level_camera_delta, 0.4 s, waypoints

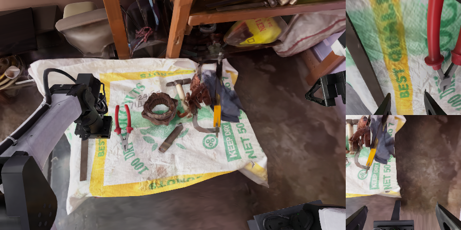R 367 373 276, -9 89 44, 98 0 18, 92. L -245 613 271, -5 100 4, 100 5 0, 46. Camera 679, 0 87 50, 100 0 0

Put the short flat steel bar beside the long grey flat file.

R500500500 L661496504524556489505
